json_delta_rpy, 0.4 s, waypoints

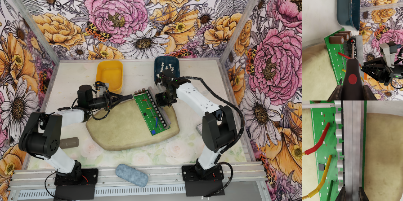R 333 -109 113, 14 32 -94, 37 -89 -26, 16. L 364 98 130, 36 -89 -27, 0 -29 96, 26. Camera -113 -39 919, 50 -3 -86, -3 -100 1

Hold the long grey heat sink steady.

{"right": {"position": {"x": -7.9, "y": -1.3, "z": -0.8}, "rotation": {"roll": -1.2, "pitch": 2.9, "yaw": 2.7}, "grip": 0.32}, "left": {"position": {"x": -18.8, "y": 48.6, "z": 18.6}, "rotation": {"roll": 8.5, "pitch": -17.5, "yaw": -4.8}, "grip": 0.26}}
